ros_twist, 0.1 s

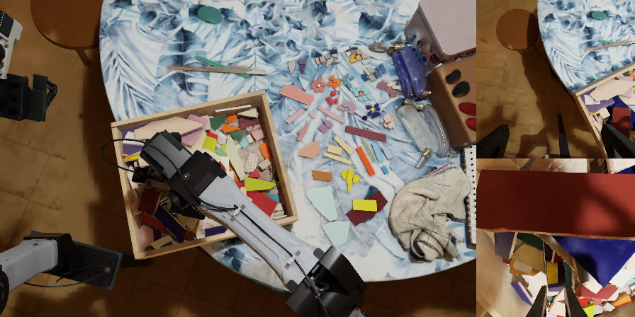R 192 77 112, 1 13 -99, 100 1 1, 19. L 274 360 327, 51 1 -86, 2 -100 0, 92. Camera 91 -43 984, 22 5 -97, 24 -97 0

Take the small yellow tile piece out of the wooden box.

right_twist: {linear: {x: -0.004, y: 0.003, z: -0.032}, angular: {x: -0.07, y: 0.03, z: 0.00}}
right_gripper: {position: 0.020}
left_twist: {linear: {x: 0.000, y: 0.000, z: 0.000}, angular: {x: 0.00, y: 0.00, z: 0.00}}
left_gripper: {position: 0.092}
